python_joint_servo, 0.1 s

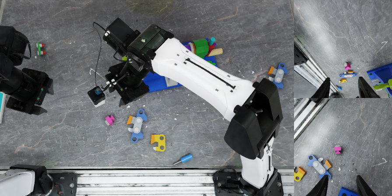R joints 49 119 106 -66 -26 -75, 233 78 145, -23 42 -88, 81 58 7, 47. L joints -5 76 69 -84 9 -78, 211 264 174, 0 -16 -99, 96 -28 4, 47. Camera 3 6 815, 32 -1 -95, -1 -100 1
right.servo_j([0.863, 2.071, 1.855, -1.158, -0.458, -1.307])
right.gripper.move(0.047)
left.servo_j([-0.080, 1.322, 1.210, -1.459, 0.149, -1.367])
left.gripper.move(0.047)

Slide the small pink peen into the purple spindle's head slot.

right.servo_j([0.897, 2.114, 1.783, -1.071, -0.488, -1.275])
